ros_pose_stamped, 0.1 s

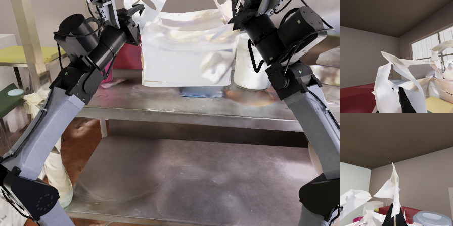R 272 -84 756, 56 50 66, 64 -77 4, 2. L 269 152 713, 68 -46 57, -52 -85 -5, 9. Camera -393 10 767, 88 8 -46, 9 -100 2
right_pose: {position: {x: 0.2724, y: -0.0842, z: 0.7555}, orientation: {x: -0.380, y: -0.157, z: -0.859, w: 0.304}}
right_gripper: {position: 0.0016}
left_pose: {position: {x: 0.2695, y: 0.1516, z: 0.7134}, orientation: {x: 0.439, y: -0.148, z: 0.856, w: 0.230}}
left_gripper: {position: 0.0088}

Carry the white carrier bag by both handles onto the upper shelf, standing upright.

right_pose: {position: {x: 0.3206, y: -0.0883, z: 0.7524}, orientation: {x: -0.379, y: -0.122, z: -0.877, w: 0.268}}
right_gripper: {position: 0.0000}
left_pose: {position: {x: 0.3198, y: 0.1578, z: 0.7167}, orientation: {x: 0.441, y: -0.107, z: 0.870, w: 0.195}}
left_gripper: {position: 0.0000}
